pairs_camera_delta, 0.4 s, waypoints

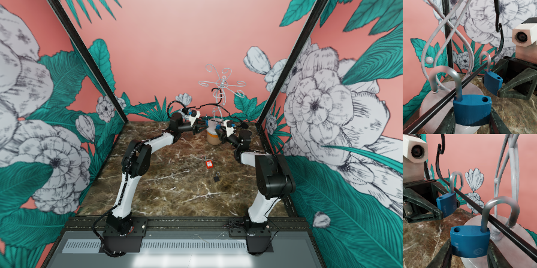R 107 -32 797, -65 -57 50, 76 -47 44, 37. L 27 -60 808, 98 -13 14, 19 73 -65, 37. Camera 799, 1 -64 -77

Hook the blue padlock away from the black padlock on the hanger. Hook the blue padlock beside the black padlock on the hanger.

R: position x=+0 y=+11 z=+11 rotation rx=+0.3 ry=-0.1 rz=-1.0 grip=-37 | L: position x=-2 y=+14 z=+14 rotation rx=+0.3 ry=-0.4 rz=+0.5 grip=-37
